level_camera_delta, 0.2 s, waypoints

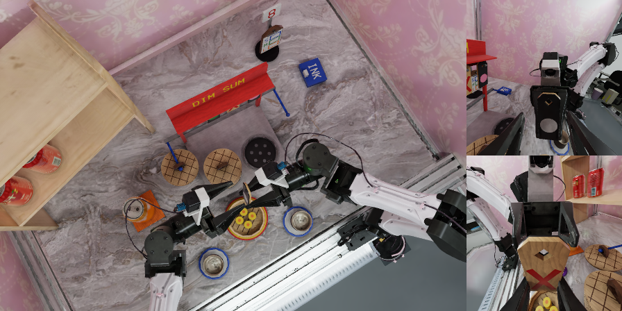R 33 915 66, -90 10 -42, -38 27 89, 33. L -1 871 68, 86 -7 50, 47 -27 -84, 58. Camera 1144, 0 98 18, 100 0 0

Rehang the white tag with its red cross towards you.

R492493529505534499488 L461510466495494507501
